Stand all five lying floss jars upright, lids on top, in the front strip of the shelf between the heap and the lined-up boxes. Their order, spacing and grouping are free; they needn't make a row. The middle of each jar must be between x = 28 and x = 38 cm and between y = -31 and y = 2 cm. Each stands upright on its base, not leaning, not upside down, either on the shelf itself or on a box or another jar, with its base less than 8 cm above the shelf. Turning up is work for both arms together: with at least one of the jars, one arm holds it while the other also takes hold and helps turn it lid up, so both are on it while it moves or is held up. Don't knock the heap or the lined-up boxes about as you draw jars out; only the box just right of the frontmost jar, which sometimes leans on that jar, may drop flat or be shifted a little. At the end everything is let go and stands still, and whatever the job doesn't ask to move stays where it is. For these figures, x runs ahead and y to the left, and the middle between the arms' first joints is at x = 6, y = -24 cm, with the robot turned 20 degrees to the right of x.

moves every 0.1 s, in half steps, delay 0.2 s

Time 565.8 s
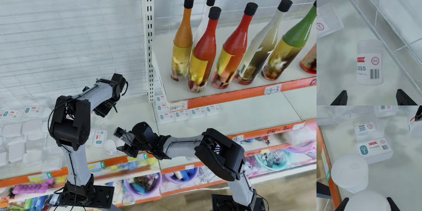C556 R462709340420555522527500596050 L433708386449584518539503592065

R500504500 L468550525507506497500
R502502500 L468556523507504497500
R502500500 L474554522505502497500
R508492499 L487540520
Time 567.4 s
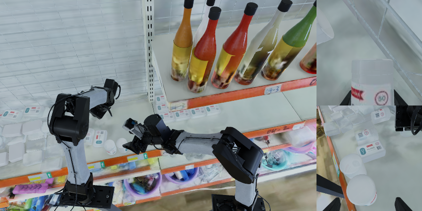C556 R472699342415551515528518594072 L424719388448583520540503592047

R487478518468496523500 L506490499
R485478520468496523500 L509462495503510496490
R485486520466496523500 L513434494503518496490
R487492520466496521500 L521416485507532497490
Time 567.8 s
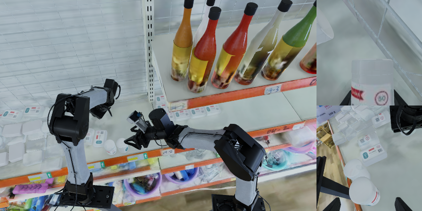C556 R473694345411544508526535590072 L424719388448583520541503591047

R489492521466498521500 L523400483512542500490
R488488523466498521500 L528412478514552502490
R488486523468498523500 L533430481516556502490
R488486524468496523500 L543446482516560502490
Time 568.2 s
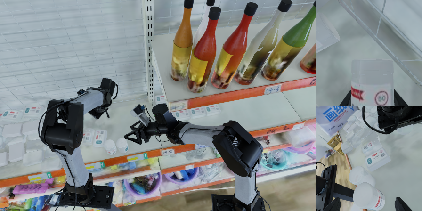C556 R473692348407537502523552582072 L426710383454584528555502584047

R488488524468496523500 L549450485518560501490
R488486524468496523500 L548446491520562499490
R490486525468498523500 L548442493524562500490
R490484525468498523500 L550442493524562500490
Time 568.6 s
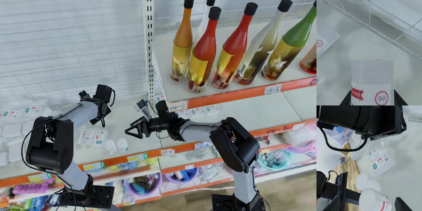C556 R473690351404527497517567572072 L430707376465584541576500566047

R492484527468498521500 L552442492524562500490
R492484527470498522500 L554444492524562500490
R494484527470498522500 L554444490524562500490
R494486527470498524500 L552446488524562500490
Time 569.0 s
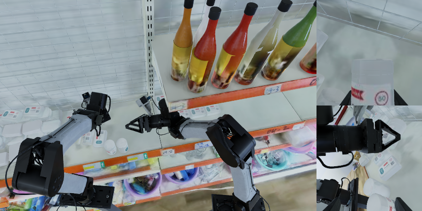C556 R473687354402517494510579560072 L435703371479581554591495542047

R496486528468498523500 L552446488525562498490
R496486528470498522500 L551446486525562498490
R496484528470498522500 L549446485523562497490
R488486524477498519500 L547446483525562498490
